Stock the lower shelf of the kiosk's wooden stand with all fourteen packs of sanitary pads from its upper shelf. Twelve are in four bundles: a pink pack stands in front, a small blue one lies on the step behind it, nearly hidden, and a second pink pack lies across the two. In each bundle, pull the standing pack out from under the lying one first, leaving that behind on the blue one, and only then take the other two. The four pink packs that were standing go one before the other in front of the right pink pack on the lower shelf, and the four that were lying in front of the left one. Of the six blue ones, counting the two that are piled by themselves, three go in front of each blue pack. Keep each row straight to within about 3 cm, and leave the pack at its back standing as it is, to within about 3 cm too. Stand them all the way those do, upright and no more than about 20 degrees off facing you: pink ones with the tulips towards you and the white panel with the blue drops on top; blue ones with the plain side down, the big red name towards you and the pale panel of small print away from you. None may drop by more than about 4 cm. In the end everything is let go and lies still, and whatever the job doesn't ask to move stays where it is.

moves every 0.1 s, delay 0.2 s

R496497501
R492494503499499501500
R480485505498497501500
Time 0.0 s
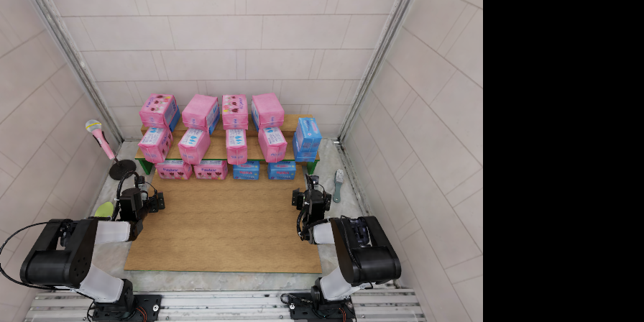C551 R572697371526541588403512523093 L407701372490554583401495491093

R470474509498496502500
R458459512497495503500
R453455509494496504500
R452457505490496504500
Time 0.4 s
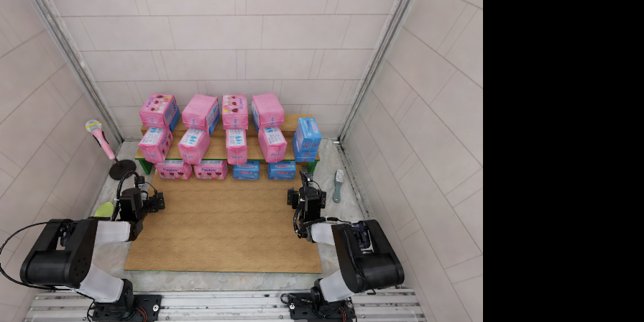C551 R564694373520544588402512516093 L407701372490554583401495491093

R453462500488497503500
R455466497486497502500
R455466496485497502500
R456464496486498502500
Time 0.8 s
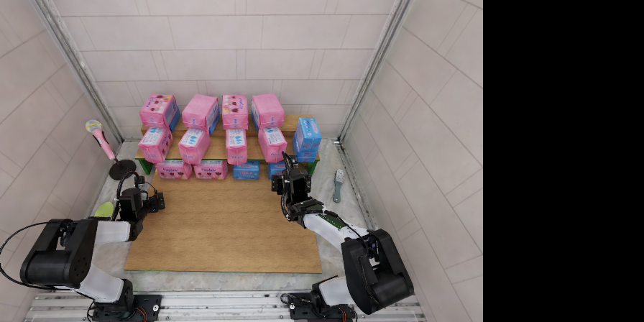C551 R545677378509548587400507506093 L407701372490554583401495491093

R456467496485498501500
R456471495484498500500
R456471496484498500500
R456472499486498500500
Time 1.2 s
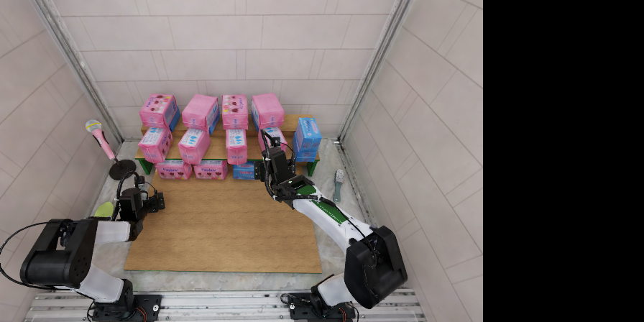C551 R527661379500555583400503498093 L407701372490554583401495491093

R456473502487498500500
R466485502488498499500
R476495500489499499500
R486502497490499498500
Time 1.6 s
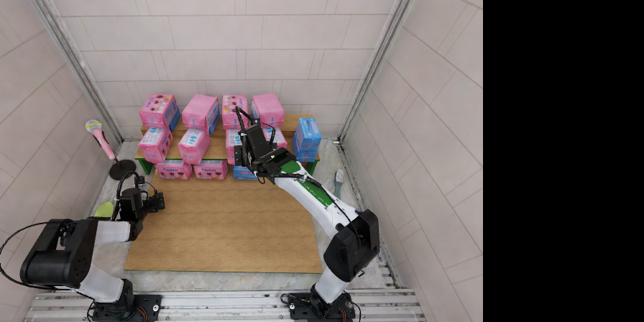C551 R510647383494563578400500492093 L407701372490554583401495491093

R490502497492500499500
R490503499494500499500
R491504501495500500500
R491505502495500500500
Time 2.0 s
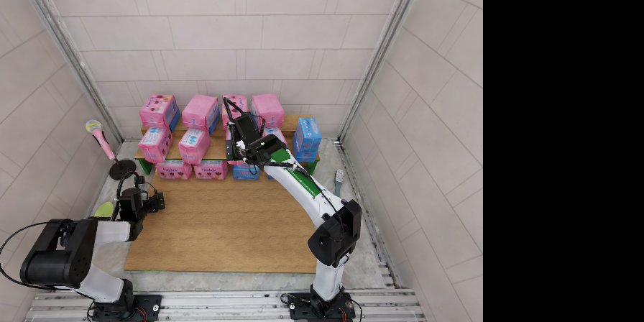C551 R505646384493568573400500491093 L407701372490554583401495491093

R491504503496500500500
R492505503
R493505503
R494505502
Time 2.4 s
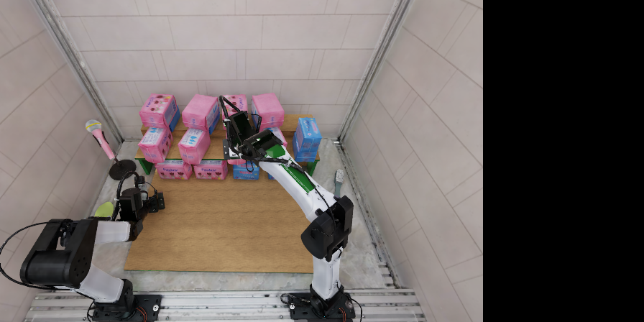C551 R502647385493571570400500491093 L407701372490554583401495491093

R495503501
R495500501
R495499500
R495499500
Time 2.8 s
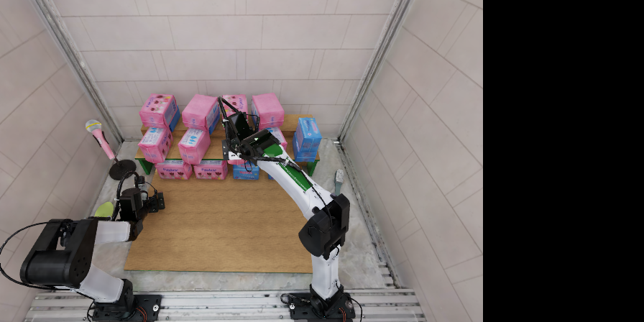C551 R502649386494572569400500491093 L407701372490554583401495491093

R496499501
R496499501
R497499501
R498499500
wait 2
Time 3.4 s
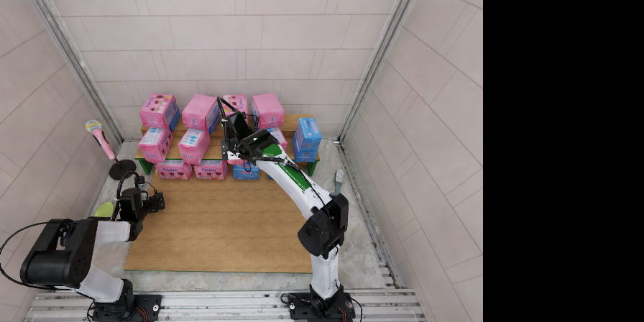C551 R501649386493572569400500491093 L407701372490554583401495491093

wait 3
R498504503
R494508505
R490517511
R488522515
R489518516
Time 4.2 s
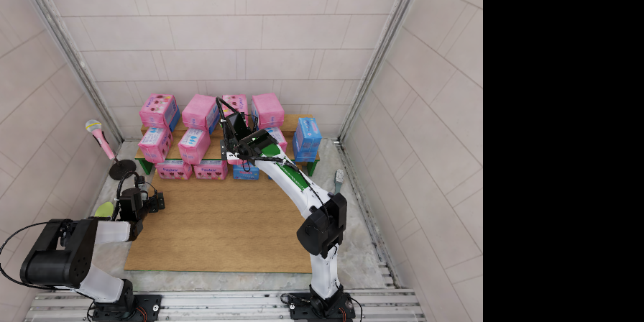C551 R500650386493573568400500491093 L407701372490554583401495491093

R492515516
R495511516
R497509516
R499508515
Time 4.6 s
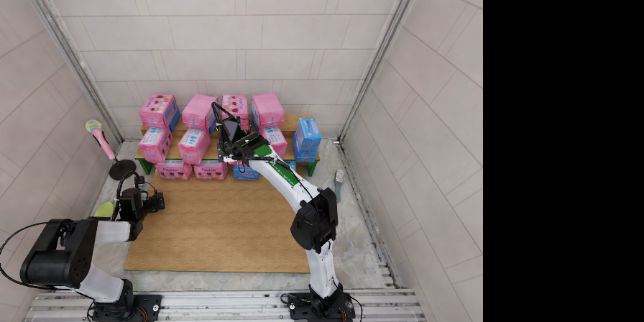C551 R497657390494574567400500490093 L407701372490554583401495491093

R500507514
R501504511
R502503511
R503503512
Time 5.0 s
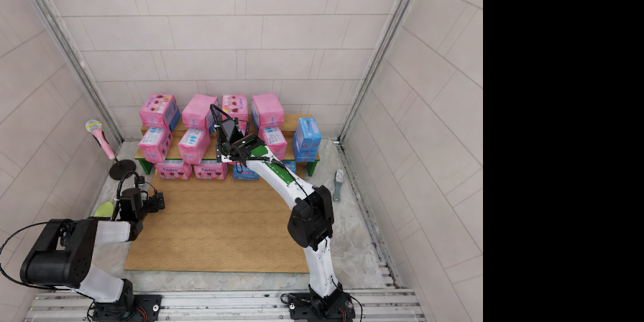C551 R495661392494573568400500490093 L407701372490554583401495491093

R502505513
R502506512
R502503510
R502499508
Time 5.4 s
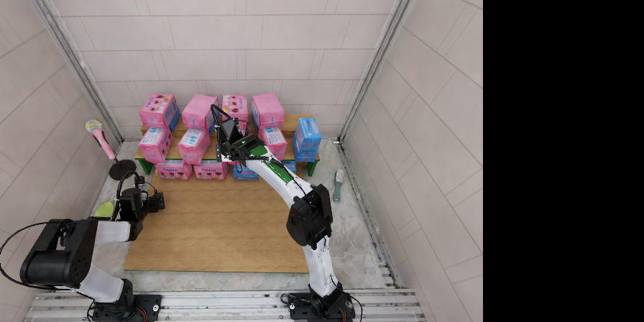C551 R495662394494573568400500491093 L407701372490554583401495491093

R502497507
R502497506
R502498506
R503498506
R503498505
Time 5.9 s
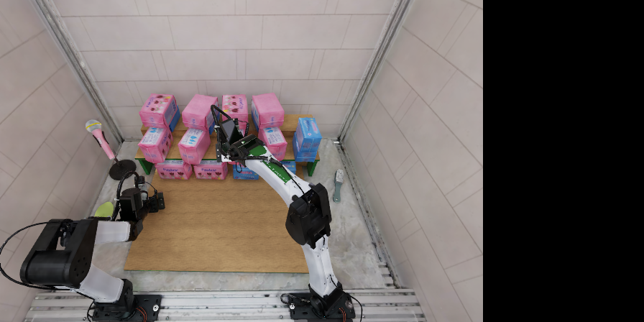C551 R495663395494573568400500491093 L407701372490554583401495491093

R502499503
hold
hold
hold
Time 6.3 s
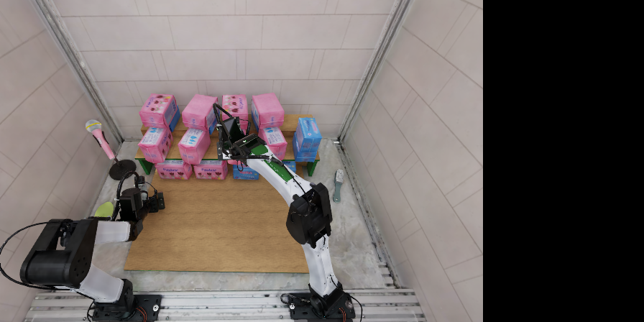C551 R496662396493572569400499491093 L407701372490554583401495491093

hold
R500501499499499500460
R500501499499499500460
R500501499499500500460
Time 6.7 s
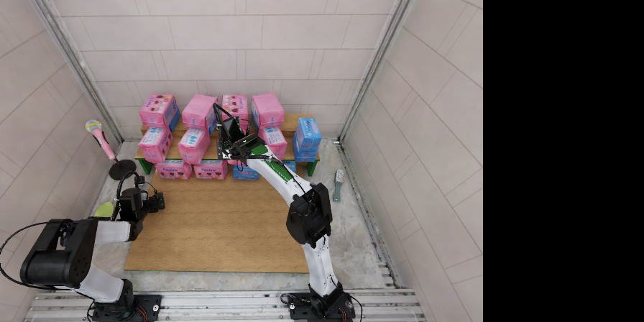C551 R496662397493572569400499491084 L407701372490554583401495491093

R500501499499500500460
R500501499499500500460
R500501499499500500460
hold
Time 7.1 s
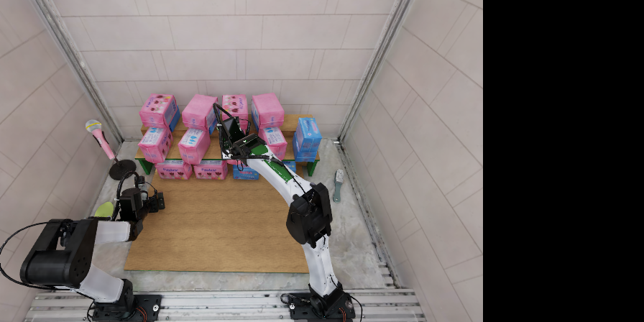C551 R495662397493572569400499490067 L407701372490554583401495491093

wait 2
R500501498
R500501498
R501501489
R502501481
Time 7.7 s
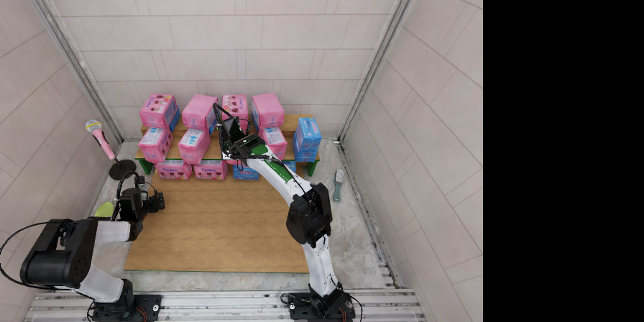C551 R495662396493572569400499490067 L407701372490554583401495491093

R505501469
R506501457
R505496453
R505489455
R505481461499498499490
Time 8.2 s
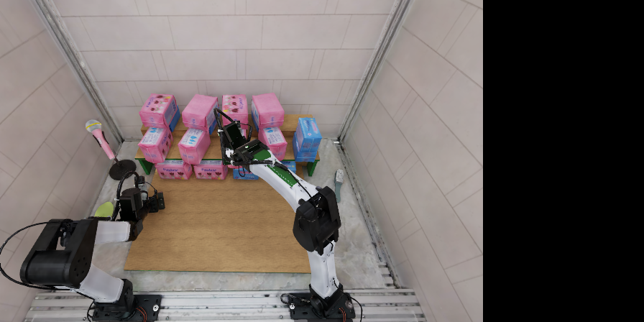C551 R496662389492572569401499489067 L407701372490554583401495491093

R506473464500495499490
R505468467501489500490
R503464469502483501490
R498466475503478501490
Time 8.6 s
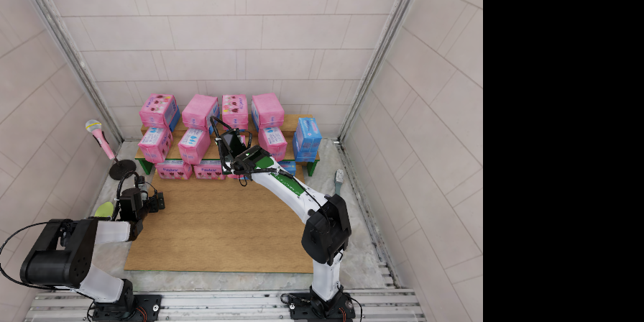C551 R497661378491576565401500486066 L407701372490554583401495491093

R494470480503474501490
R491478486503473501490
R489485489503472501490
R489487490503471502490
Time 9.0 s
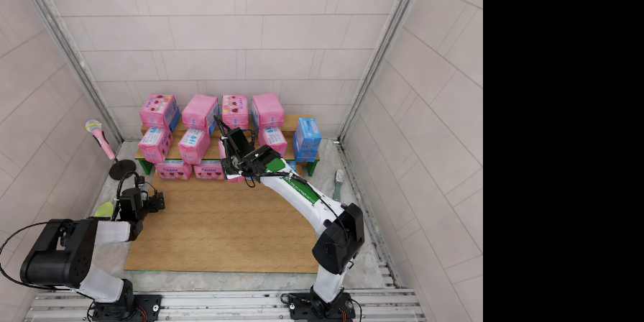C551 R496655370478577559406500465066 L407701372490554583401495491093

R488487489504470503490
R488487487504470503490
R488489486504470503490
R490493485504470503490
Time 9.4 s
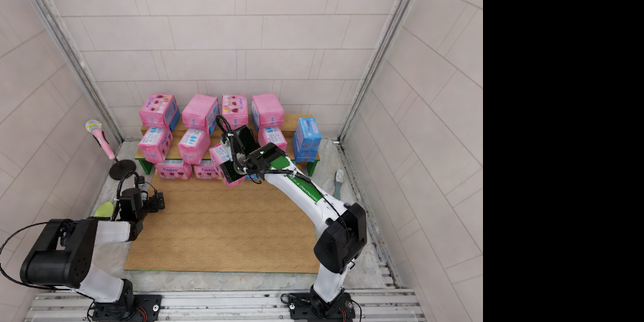C551 R494657368464580548418498442066 L407701372490554583401495491093

R493499485503469503490
R495506486502469503490
R496510486502469503490
R492515489502469504490
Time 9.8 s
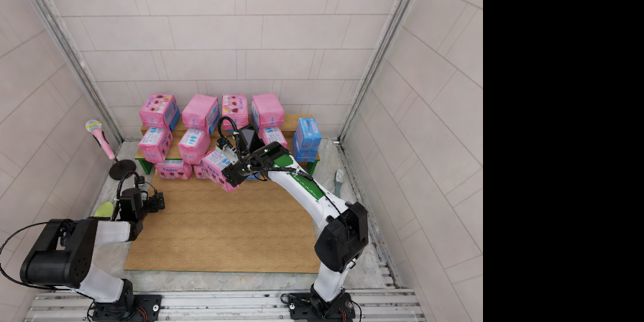C551 R492659365452581535437496423066 L407701372490554583401495491093

R488520491501468504490
R481522496501468505490
R475521500502468506490
R469515509504471509490
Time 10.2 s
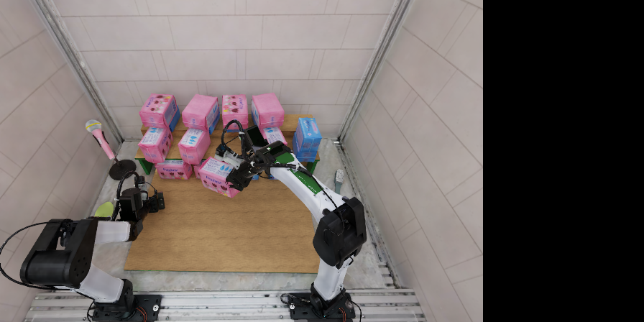C551 R492663363445581522457495410066 L407701372490554583401495491093

R466509515506474511490
R472502513506480510490
R476505516506484510490
R479508519505487509490
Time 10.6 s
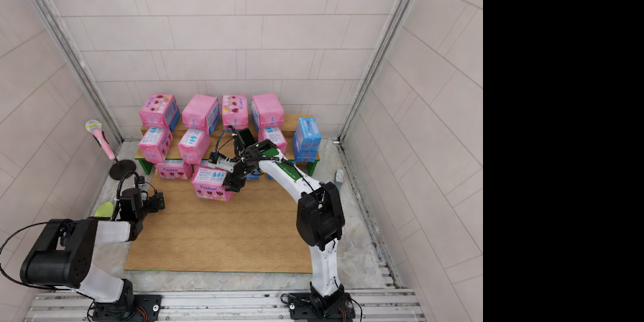C551 R484676367439579503484492402066 L407701372490554583401495491093

R481509521504490509490
R485513521504492509490
R489512518503494508490
R490507516504495508490
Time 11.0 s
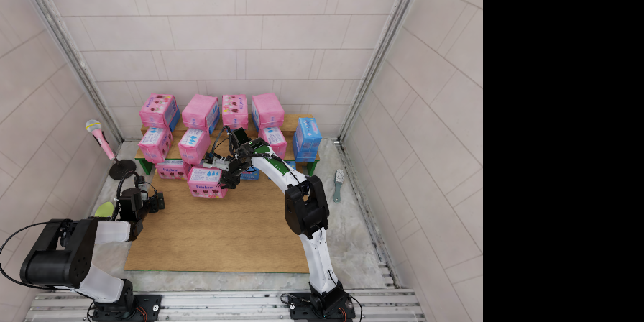C551 R479683373436577498494493400066 L407701372490554583401495491093

R490503513504496508490
R491501509504497508490
R491499506504497507490
R492500505503497506490
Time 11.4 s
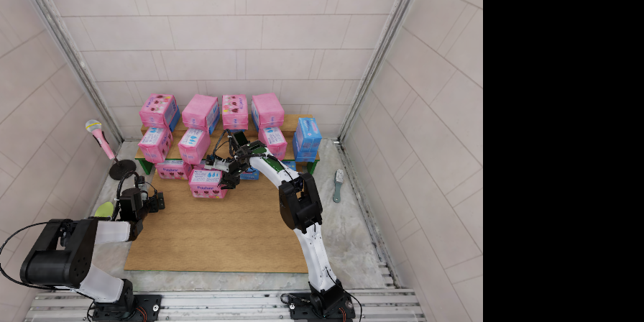C551 R479690377435576497496493400066 L407701372490554583401495491093

R494504503502497505490
R495505501501497505490
R496504501501498505490
R496504501501498505490
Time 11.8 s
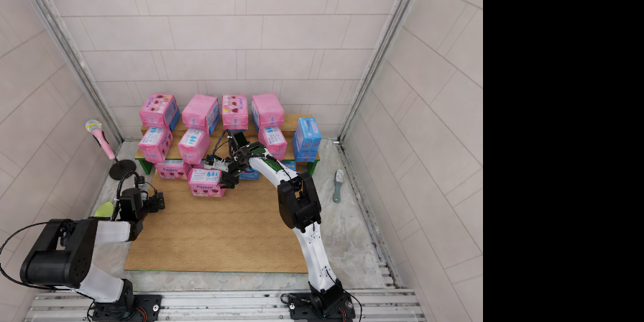C551 R477692379434575499497496400066 L407701372490554583401495491093

R496503500500498505490
R496501500500498505490
R497500499500498505490
R497498498500498504490
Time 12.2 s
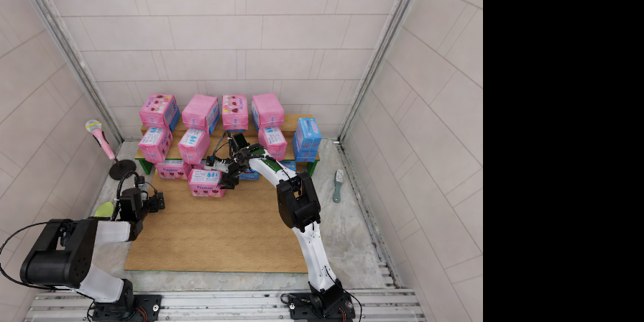C551 R477694380434575499497496400066 L407701372490554583401495491093

R497498497500498504490
R497498497500498504490
R497497497500498504490
R497497497500498503490
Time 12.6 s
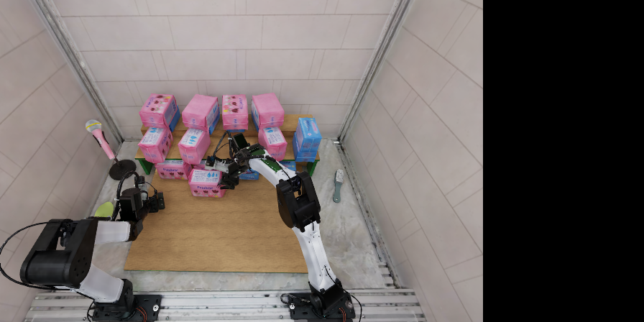C551 R477694380433574499497497400066 L407701372490554583401495491093

R498496498
R498496498
R499496499
R499497499
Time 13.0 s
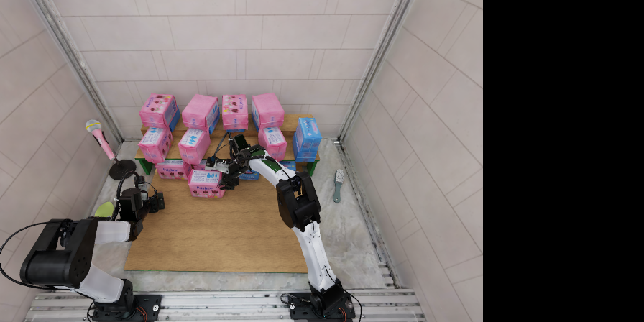C551 R477694380432573498499496400066 L407701372490554583401495491093

R499497500
R500497500
R500497500
R500497500
R500498500
R500497500
R500498500
R500498500
R500498501
R500498501
R500498500
R500498500
R500498500
R500498501
R500498501500500500516 L503496501501501500500
R500498501500500500516 L505491502502502500500
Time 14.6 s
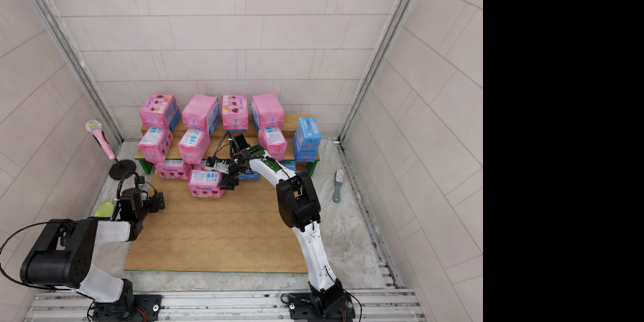C551 R476694380431572498499496400066 L407701372490555583401495491093

R500496500500500500514 L513479505506504500500
R500494501 L521467509510506500500
R501484501 L533455513516510499500
R501473501 L539449516519513498500
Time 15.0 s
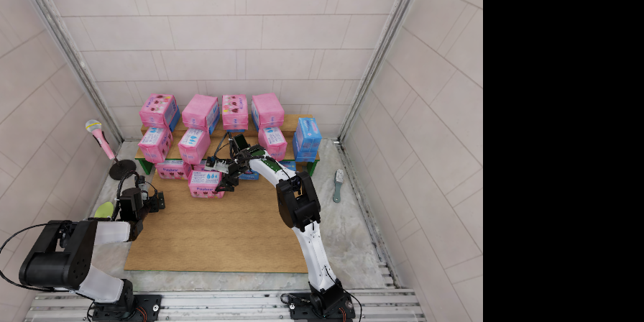C551 R476694379431572497500496400081 L407700372490554584400495492093

R502464499499502499500 L543445518522514496500
R503461496498503499500 L546440519525516496500
R504464492494507498500 L548437519526516495500
R505468489491512498500 L549434518527517495500
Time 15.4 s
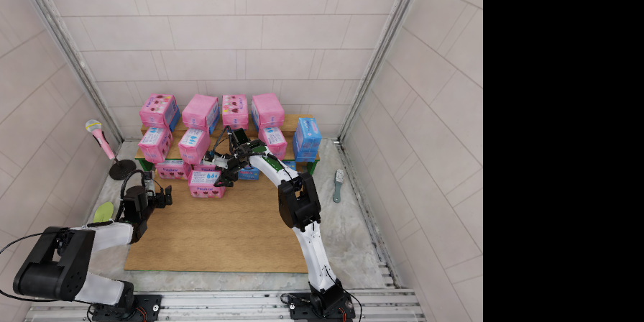C551 R475685381429571499500498400081 L420689375503542591400498504093

R505474489487518497500 L548442516525516496500
R505478490485521497500 L548452515523515497500
R504491493487518496500 L535468510517511498500
R503498495486519495500 L528476511514508499500
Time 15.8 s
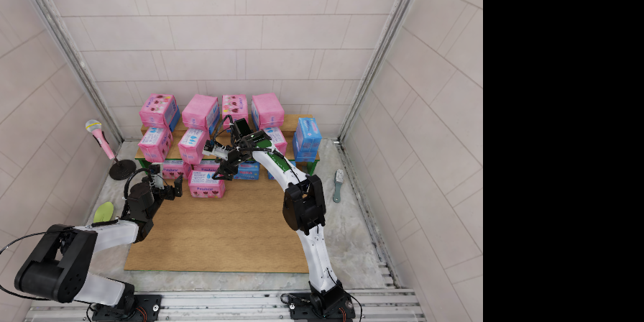C551 R476671379428569503490494401081 L434675379519521596402500520093

R503502496484522494500 L522476514514507499500
R504500496483525495500 L520479517512506499500
R504495496484527495500 L516482517510505499500
R504490496485528496500 L511483511508504499500
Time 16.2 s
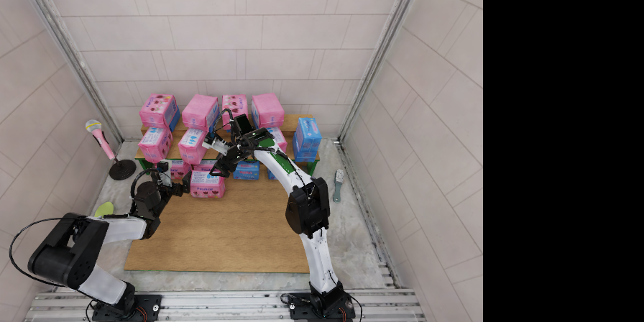C551 R476666378428569507474483405081 L442671383527512596404499527093

R503489497485528497500 L508485507507503499500
R502492496485529497500 L507488504506502500500
R502494496485529497500 L506490503505502500500
R502495496485530497500 L505491503504502500500
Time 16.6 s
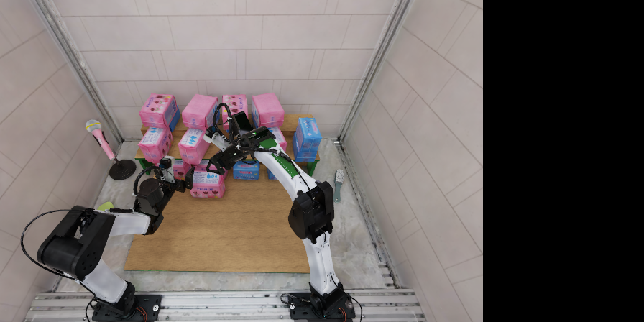C551 R476659375430570514453471417081 L444669386529507595404499529093

R502495496485530498500 L505490503504502500500
R502495496486530498500 L505492502503502500500
R502495496487530498500 L504496501
R502493496487531499500 L502499500
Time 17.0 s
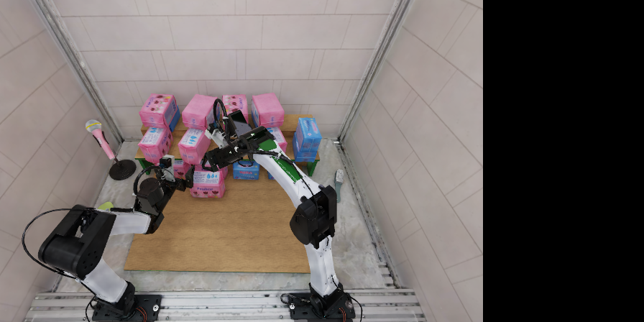C551 R475655372434572521436460435081 L445668386530505595405498530093

R502492496488531499500
R503490497489531500500
R504490498491529500500
R505493500494524499500
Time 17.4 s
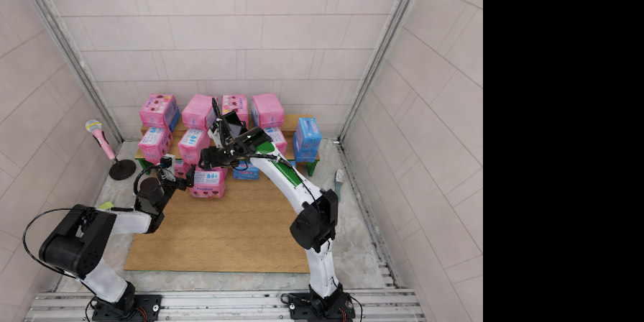C551 R473652369439575526423452459081 L446667386531504595405498531093

R505494501495522499500
R505496501495520499500
R505496500496519499500
R505496500497518499500
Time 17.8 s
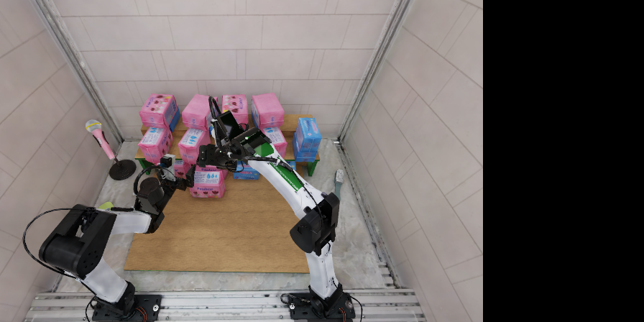C551 R473649367443576531418447479081 L446667386531504595405498531093

R505495500497518499500
R505496501498515498500
R504497502499513498500
R504500504501510497500
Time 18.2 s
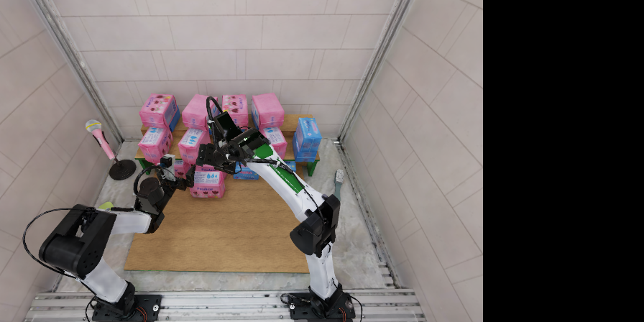C551 R473647365446577534417445493081 L446667386531504595405498531093

R504503505501507497500
R504502505502506496500
R504502505502505496500
R504502505502505496500
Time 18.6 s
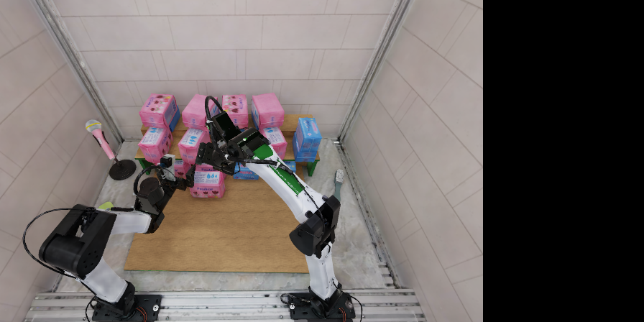C551 R473646365448578535417445499081 L446667386531504595405498531093

R503502505502503497500
R502504504502502498500
R501504503
R500504502
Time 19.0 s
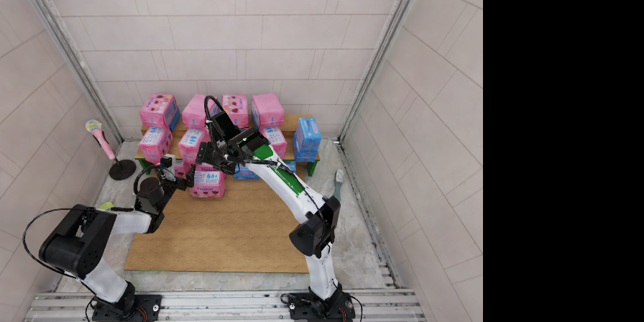C551 R474645365450578538416446500081 L446667386531504595405498531093

R499504501
R498503501
R498502500
hold
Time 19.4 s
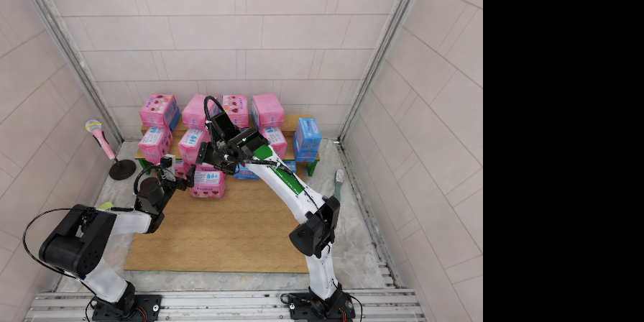C551 R474646366452579539415448501081 L446667386531504595405498531093

hold
hold
hold
hold
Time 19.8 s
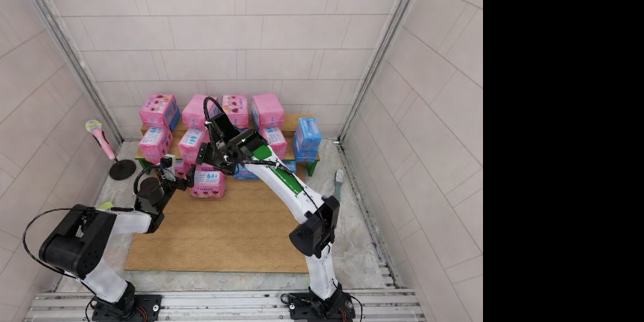C551 R474647366452578539415447501081 L446667386531504595405498531093

L502499505
L503498510
L506498519
L508504524
L508508523
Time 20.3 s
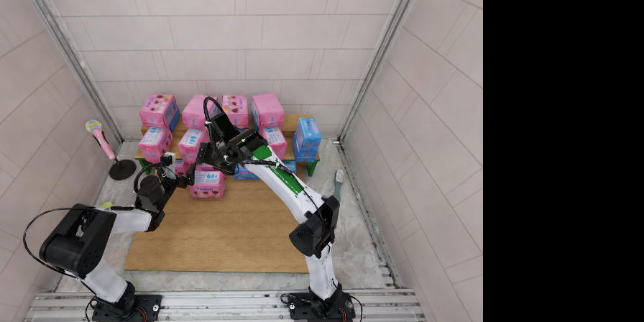C551 R474647366452578539415447501081 L447665388531502595405498531093

L506510520
L505509516
L505509514
L504509511
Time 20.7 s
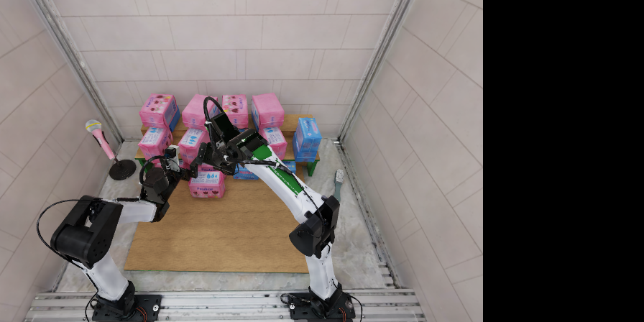C551 R474647366452578539415447501081 L449664396531502595405498531093

L503509510
L503509508
L503508508
L503509508
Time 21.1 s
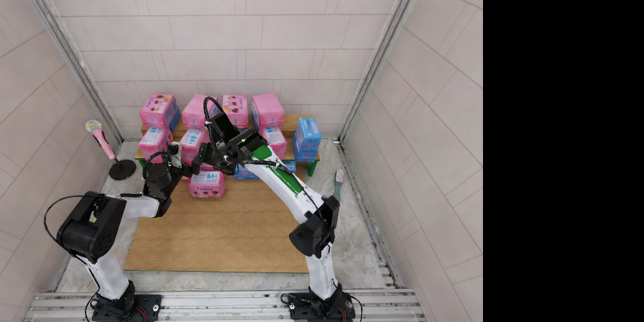C551 R474647366452578539415447501081 L450664399531502595405498532093

L503509508
L502509505
L501509503
L501509501
